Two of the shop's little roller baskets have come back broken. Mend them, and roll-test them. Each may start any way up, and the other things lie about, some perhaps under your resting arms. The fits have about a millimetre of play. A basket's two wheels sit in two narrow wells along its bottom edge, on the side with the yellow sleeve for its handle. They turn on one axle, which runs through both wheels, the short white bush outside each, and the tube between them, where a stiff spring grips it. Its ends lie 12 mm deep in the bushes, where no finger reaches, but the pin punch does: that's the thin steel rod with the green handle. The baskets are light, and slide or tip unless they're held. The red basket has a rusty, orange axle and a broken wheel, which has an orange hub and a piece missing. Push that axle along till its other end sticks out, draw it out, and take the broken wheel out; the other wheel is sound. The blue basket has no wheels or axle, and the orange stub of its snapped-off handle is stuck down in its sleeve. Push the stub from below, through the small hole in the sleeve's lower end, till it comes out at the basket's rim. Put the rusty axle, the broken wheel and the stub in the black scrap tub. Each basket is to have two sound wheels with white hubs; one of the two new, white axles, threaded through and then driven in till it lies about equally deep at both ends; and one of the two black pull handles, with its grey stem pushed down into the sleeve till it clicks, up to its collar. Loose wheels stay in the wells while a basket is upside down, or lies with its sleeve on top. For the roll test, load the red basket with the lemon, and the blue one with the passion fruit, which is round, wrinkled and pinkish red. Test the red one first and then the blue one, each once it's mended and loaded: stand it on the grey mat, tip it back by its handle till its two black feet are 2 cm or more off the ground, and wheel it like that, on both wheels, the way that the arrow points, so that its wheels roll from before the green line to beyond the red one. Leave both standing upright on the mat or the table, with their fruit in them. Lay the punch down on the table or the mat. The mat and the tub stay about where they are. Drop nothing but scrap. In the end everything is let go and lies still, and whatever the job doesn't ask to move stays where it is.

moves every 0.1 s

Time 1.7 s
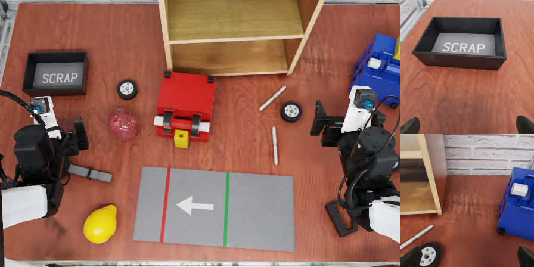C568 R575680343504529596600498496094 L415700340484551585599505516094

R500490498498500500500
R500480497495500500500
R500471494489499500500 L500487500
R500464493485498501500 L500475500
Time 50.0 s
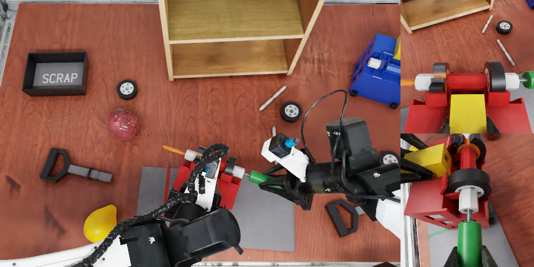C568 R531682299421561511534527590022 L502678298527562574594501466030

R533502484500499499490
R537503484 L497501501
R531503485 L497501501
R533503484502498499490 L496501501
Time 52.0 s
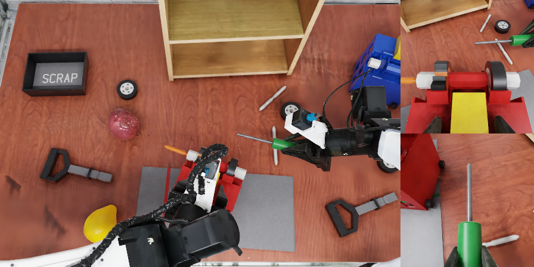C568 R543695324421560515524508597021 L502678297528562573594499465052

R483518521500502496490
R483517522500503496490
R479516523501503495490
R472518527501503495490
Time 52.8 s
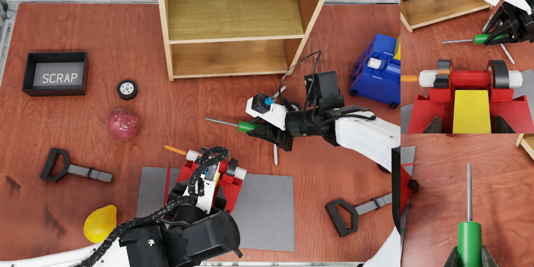C568 R525701336422561516522503598021 L501678297526562574594501467052

R477515518501503496490 L496488488
R482517517501504496490 L494479480498500498500
R484520517501505496490 L493470474497499497500
R482521517501504496490 L493465471497499495500
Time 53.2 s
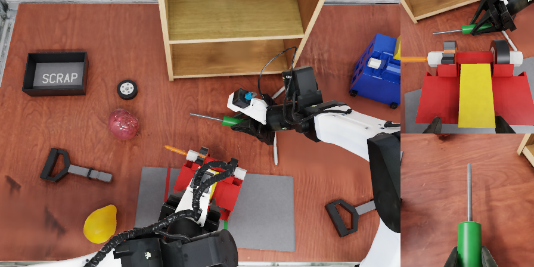C568 R517704341423561516521501598021 L497678289522566571594505466052

R488526511501504496490 L495463477494493489500
R497529508501504496490 L498459486491487481500
R504524506500504496490 L502459491488483476500
R505518504500504497490 L503462492486483474500
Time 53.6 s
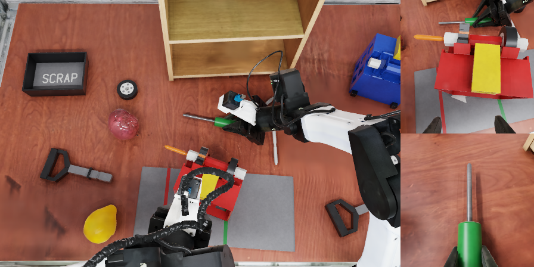C568 R514709342423562516522501598021 L493674284516573566597499477052

R505512503500504497490 L503466495485483473480
R505509502500504497490 L504469497484483473480
R506510501500503496490 L505470501484482472489
R506511500499503496490 L508470503484483472500
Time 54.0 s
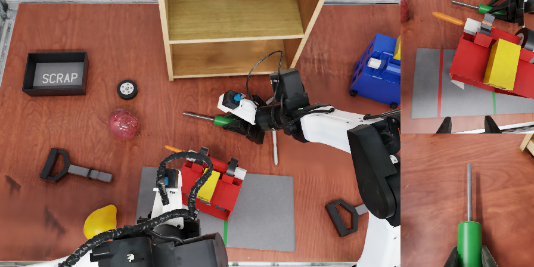C568 R514709344423562518523500597022 L489673282515582556599485497033

R506510499499502497490 L509470505485483472500
R504509498499502498490 L510470507485484472500
R504508497 L511471509486484472500
R503506497 L512471511486485472500
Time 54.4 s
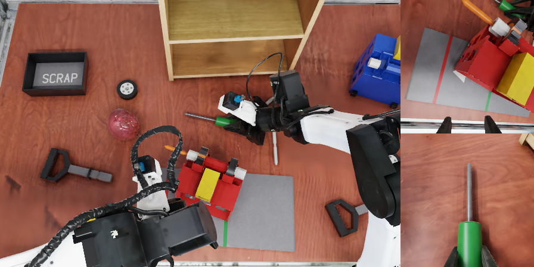C568 R514711344425563520524499597021 L485673284515589543594474521032

R502504498 L513472513487485471500
R502504498 L514472515488486471500
R502504497 L515472518489486471500
R502504497 L516473521489487472500
